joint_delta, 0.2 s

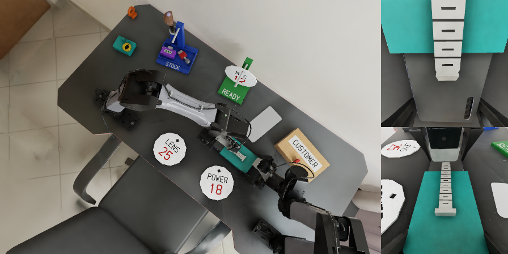R joints 31 99 14 41 -49 -37, 166 -147 18, 2 89 -45, 100 -2 0, 82. L joints -65 122 88 -55 2 26, 170 35 17, -1 -3 -100, -100 3 1, 76. Camera -6 7 952, 15 12 -98, 63 -78 0

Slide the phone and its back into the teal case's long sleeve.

R500500500500500500483 L482550579466497478490
